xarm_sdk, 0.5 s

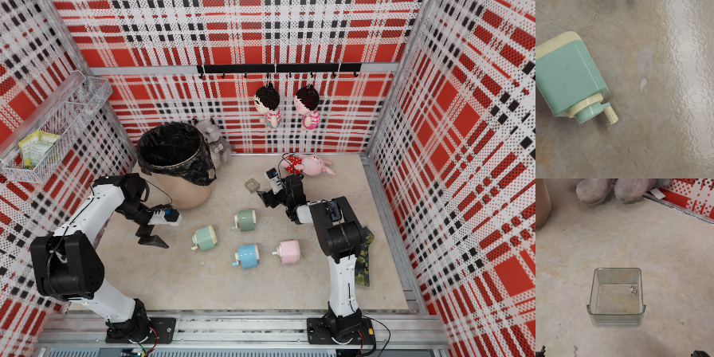R 492 -78 81, 68 63 -38, 67 -74 -1, 77. L 255 236 149, -11 -53 -84, -99 14 4, 87. Camera -138 -101 900, 64 2 -77, 1 -100 -2
right.set_servo_cartesian([491.7, -78.3, 80.9, -178.6, -67.9, 40.9])
right.set_gripper_position(700)
left.set_servo_cartesian([254.8, 235.5, 149.4, 177.3, -32.5, -96.7])
left.set_gripper_position(792)

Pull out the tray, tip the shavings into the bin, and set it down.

finish()
